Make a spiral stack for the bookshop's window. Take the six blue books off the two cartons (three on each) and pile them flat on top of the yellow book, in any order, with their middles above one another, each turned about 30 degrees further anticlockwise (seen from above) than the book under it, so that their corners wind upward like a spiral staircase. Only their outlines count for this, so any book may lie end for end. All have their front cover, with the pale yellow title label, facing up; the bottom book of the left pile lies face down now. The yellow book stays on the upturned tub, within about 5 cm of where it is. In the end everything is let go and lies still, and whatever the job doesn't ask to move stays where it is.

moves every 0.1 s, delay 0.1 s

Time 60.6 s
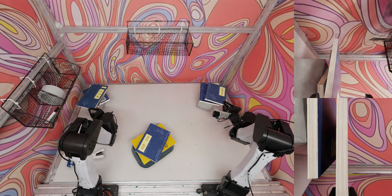C550 R625667381488505599502400506011 L416667363421503562497400501050

R466447470503494497490
R459459467503493497490
R460470468502493497490
R463479469501494498490
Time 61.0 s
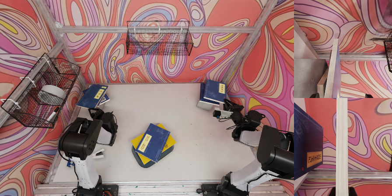C550 R614653372483504598501400504011 L416667363421503562497400501050

R464484469501495498490
R464483469502495497490
R464482469503495497490
R466484469503496497490
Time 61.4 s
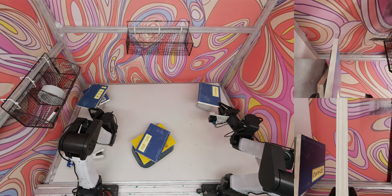C550 R601651363476506597502400507011 L416667363421503562497400501050

R466487469503496497490
R467489469502496497490
R467492469502496497490
R467493470502496497490
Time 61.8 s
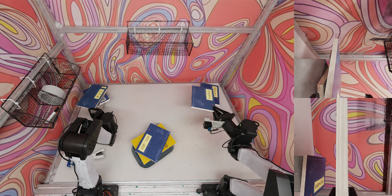C550 R589648354470506595501400507011 L416667363421503562497400501050

R468496470502497497490
R469497470501497498490
R470499470501498498490
R471499471501498498490
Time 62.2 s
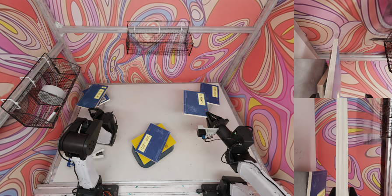C550 R576647344463507593499400507011 L416667363421503562497400501050

R472502472501499499490
R474503473500500499490
R475503474500501500490
R476502475500501500490
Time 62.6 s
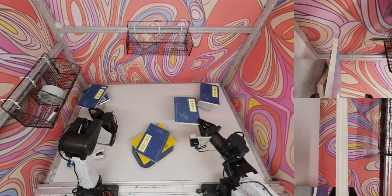C550 R564649335456509590497400508011 L416667363421503562497400501050

R477502476501502501490
R479502477501503501490
R480501478502504502490
R481498480502505503490
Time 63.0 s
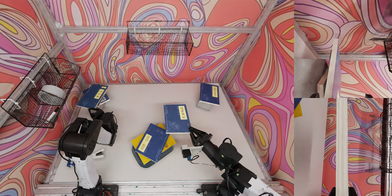C550 R550652324449512585493401510011 L416667363421503562497400501050

R481497481502505505490
R481497483502506506490
R480493483503506508490
R479489483504506510490
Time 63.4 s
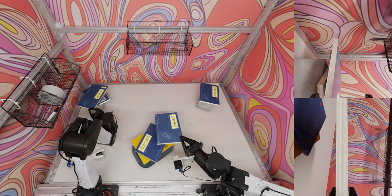C550 R539658315446518582486402513011 L416667363421503562497400501050

R489483492505506512490
R488480493504506513490
R487478492504505514490
R481480488503503514490
